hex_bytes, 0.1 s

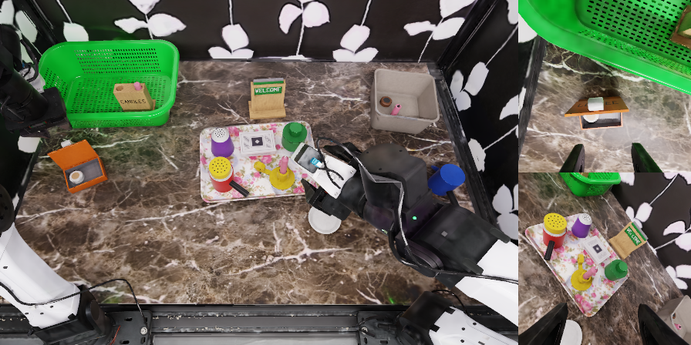R 112 500 265, -44 55 71, 56 -45 70, 65. L -431 570 393, -6 99 14, 92 0 40, 42. Camera 719, 1 89 45, 100 -1 0

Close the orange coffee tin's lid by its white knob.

8008008008008008004A280F7E58138097FD7EA8C4
